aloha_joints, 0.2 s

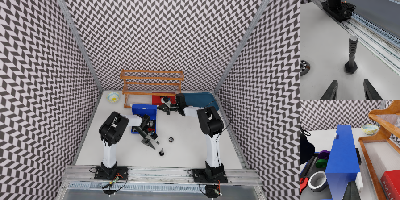R joints 19 125 77 17 -61 -28, 438 4 121, 10 96 -25, 99 -10 -1, 0. L joints -33 112 60 -48 60 101, 164 26 64, -55 -69 -47, -79 62 3, 41. Camera -139 46 908, 64 3 -77, 3 -100 -1
[-0.570, 1.962, 1.050, -0.839, 1.054, 1.756, 0.44, 0.330, 2.188, 1.352, 0.297, -1.070, -0.493, 0.00]

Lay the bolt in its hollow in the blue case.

[-0.570, 1.961, 1.043, -0.825, 1.114, 1.783, 0.43, 0.330, 2.188, 1.352, 0.297, -1.070, -0.493, 0.00]
